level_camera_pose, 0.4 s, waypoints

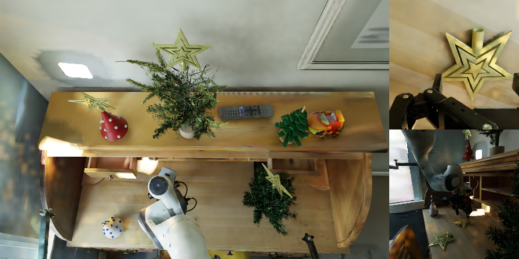R -197 1358 316, -6 98 17, -92 2 -40, 83. Camera 1413, -4 91 42, 100 4 0
R451839329494598517408502460083

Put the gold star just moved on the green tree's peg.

R450853328494599514409500459083
